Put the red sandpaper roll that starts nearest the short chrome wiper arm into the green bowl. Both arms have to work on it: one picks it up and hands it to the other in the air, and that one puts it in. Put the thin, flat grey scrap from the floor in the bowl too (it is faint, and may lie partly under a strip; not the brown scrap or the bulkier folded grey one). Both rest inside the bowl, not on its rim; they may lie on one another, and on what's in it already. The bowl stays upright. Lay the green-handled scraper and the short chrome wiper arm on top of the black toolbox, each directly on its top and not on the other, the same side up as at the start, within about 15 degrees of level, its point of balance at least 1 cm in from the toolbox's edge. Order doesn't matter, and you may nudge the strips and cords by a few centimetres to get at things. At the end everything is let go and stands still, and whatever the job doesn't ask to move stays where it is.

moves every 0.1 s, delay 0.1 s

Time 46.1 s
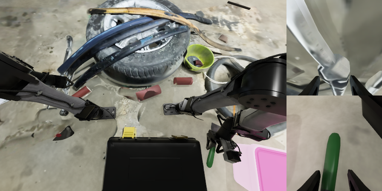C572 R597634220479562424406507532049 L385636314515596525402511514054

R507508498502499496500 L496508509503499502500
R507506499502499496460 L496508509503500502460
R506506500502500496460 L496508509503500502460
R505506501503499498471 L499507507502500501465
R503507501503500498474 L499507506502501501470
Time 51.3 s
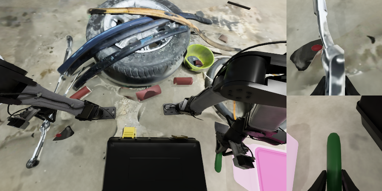C572 R598623219481564425406510532027 L380630256496572431402509515029

L501502502
L501502502
L501502502
L501502501
L501502501
L501502501
L501502502
L500501502
L500501502
R498486500 L498499486
R497471500 L497496472
R497465500 L495495468
R491458498499504498490 L490491466502500503490
R480459499500508499490 L486489465501501504490
R471459501501510501490 L486489460501500505490
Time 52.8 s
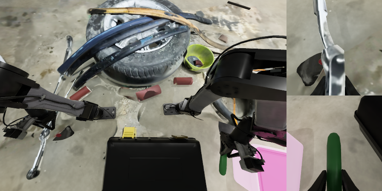C572 R597614220481564425406511533027 L383628244503573432401513510029

R474467501501509501490 L486491470500501505490
R469471502500511501490 L492488473500499505490
R462473503500514501490 L498486472500495506490
R455470502500516500490 L504482466500490507490
R466472501499513499490 L501485474500492507490
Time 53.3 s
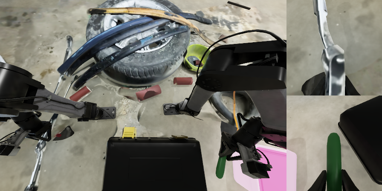C572 R586605220470565430412509546027 L386625231510574433401514500029

R464475503499513500490 L505484478500491506490
R461478504499515500490 L510482479500490505490
R456477505499517500490 L515478475500487506490
R453479506498519500490 L520475474500485506490
R454482508498518500490 L520474476500485506490
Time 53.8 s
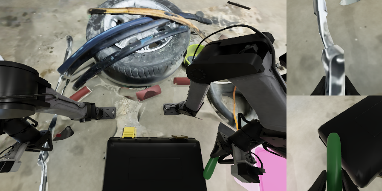C572 R572600221457565437422509562027 L397620222522574436402514483029

R456486508498518500490 L519475479500485506490
R462497508498515501490 L521475480500485506490
R467508508499513501490 L523475481500484506490
R472516508499511502490 L522476482500485506490
R482517504498507500490 L523476483500485506490
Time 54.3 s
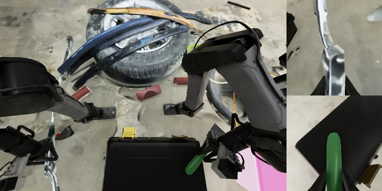C572 R556603224444565449437506577027 L412612214538574444410515458029

R492515499496504499490 L524476483499484506490
R497512497495502498490 L522477484499485506490
R499508497496502498490 L524477485499485506490
R499506499498501497490 L525477485498485506490
R500505500500501496490 L523478486498486506490
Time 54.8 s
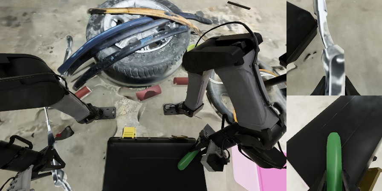C572 R555605223442562447438508578027 L425607210549574454421515440029

R499505501500501497490 L525478486497485506490
R499505501501501497490 L527479486497484506490
R499505501501501497490 L524480487497486506490
R499504501501501497490 L525481487496486506490
R499504501501501497490 L527481486496485506490
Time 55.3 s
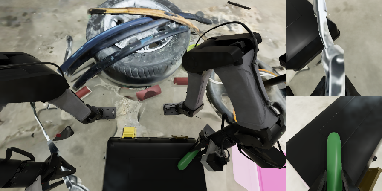C572 R555605224442562447438508578027 L440601208559574468438516424029

R499504501501501497490 L524483486495486506490
R499505501501501497490 L526484486495485506490
R499504501501501497490 L528487486496485506490
R499505501501501497490 L525490486496487506490
R499505501501501497490 L526495485496486505490
